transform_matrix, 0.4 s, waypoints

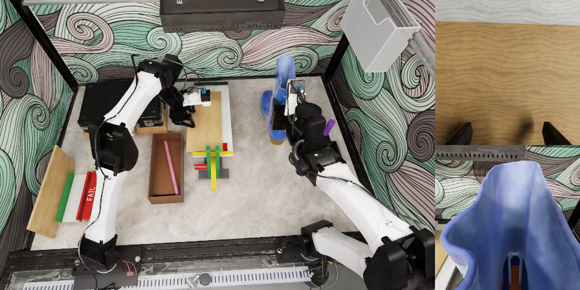R 368 -240 279, 98 2 -22, 3 -100 2, 50. L 441 42 126, -3 -45 -89, -100 2 2, 65. Camera -124 -23 853, 52 -2 -85, -5 -100 -1
right matrix: 0.215 0.027 0.976 0.368 0.023 -0.999 0.022 -0.240 0.976 0.017 -0.216 0.279; gripper: 0.050
left matrix: -0.010 -1.000 -0.027 0.441 -0.892 0.021 -0.452 0.042 0.452 0.019 -0.892 0.126; gripper: 0.065

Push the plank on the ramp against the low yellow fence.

right matrix: 0.188 0.026 0.982 0.370 0.010 -1.000 0.025 -0.240 0.982 0.005 -0.188 0.286; gripper: 0.012
left matrix: -0.013 -1.000 -0.024 0.439 -0.890 0.022 -0.456 0.065 0.456 0.016 -0.890 0.133
